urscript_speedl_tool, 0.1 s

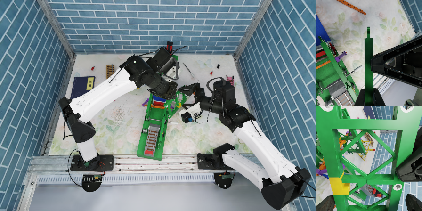R 124 633 399, -76 43 49, -27 -89 35, 92. L 74 598 384, 54 84 11, 74 -40 -54, 11. Camera 890, 2 87 49, 100 -2 0

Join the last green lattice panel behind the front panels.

speedl(in_tool([0.002, -0.021, -0.057, 0.10, 0.04, 0.07]), a=5) # right
rq_move(1) # right
speedl(in_tool([0.000, 0.000, 0.000, 0.00, 0.00, 0.00]), a=5) # left
rq_move(255) # left
